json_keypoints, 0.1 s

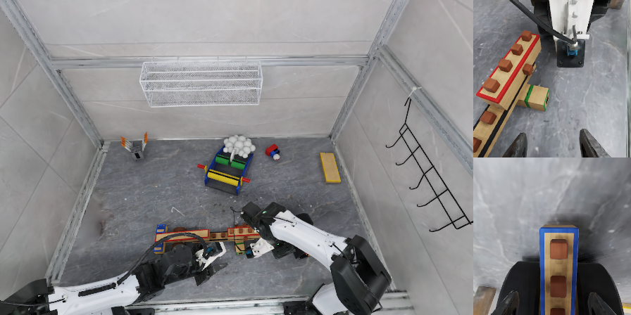R 200 -220 75, 9 -40 -91, 96 28 -3, 57. L 152 -6 101, 32 -80 -50, -93 -37 -1, 44. Camera -67 -30 912, 61 -4 -79, -5 -100 2
{"right": {"points": [189.5, -172.8, 185.1, 163.2, -231.3, 76.6, 237.2, -209.4, 74.3]}, "left": {"points": [113.9, 90.1, 161.8, 122.5, -18.0, 101.1, 182.4, 5.8, 101.5]}}

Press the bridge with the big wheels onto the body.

{"right": {"points": [188.2, -174.9, 183.0, 165.3, -231.4, 72.7, 239.0, -209.0, 72.8]}, "left": {"points": [113.9, 90.1, 161.9, 121.9, -18.3, 101.3, 183.1, 6.1, 101.6]}}
